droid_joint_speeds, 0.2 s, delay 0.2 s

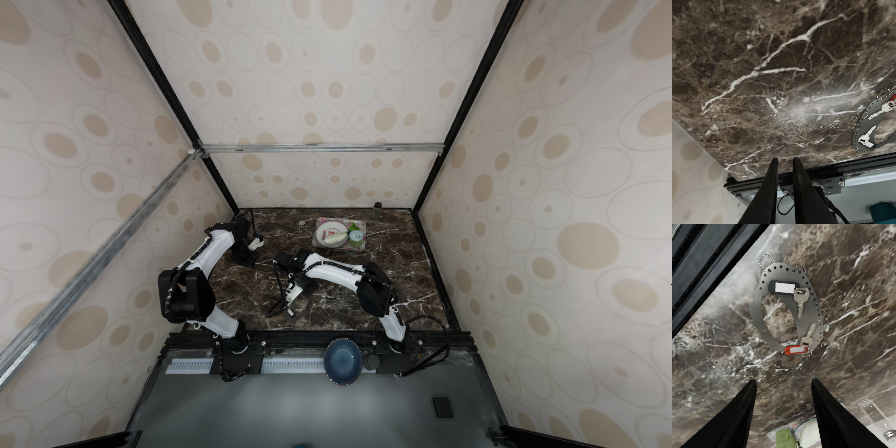R joints 64 117 102 -69 0 -76, 180 67 116, 3 8 -100, 64 77 9, 59. L joints 0 92 74 -73 0 19, 278 307 135, -2 0 -100, -32 -95 0, 14. Camera -127 -60 903, 64 -1 -77, 0 -100 0

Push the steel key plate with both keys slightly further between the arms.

[0.00, 0.00, -0.01, 0.00, 0.00, 0.00, 0.37, 0.00, 0.00, 0.00, 0.00, 0.00, 0.00, 0.84]
